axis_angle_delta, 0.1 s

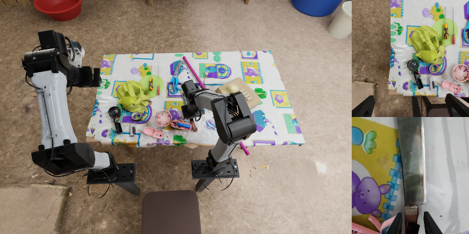R 278 -145 18, 22 2 -98, 21 -98 3, 30. L 278 270 312, 47 -1 -88, -1 -100 1, 95. Camera -190 -35 885, 47 -3 -88, -5 -100 1

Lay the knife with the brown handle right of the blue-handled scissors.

right position: 0.4 0.4 -0.5; rotation: 0.73 -0.47 0.50 1.9; gripper: 3.1
left position: 0.0 0.0 0.0
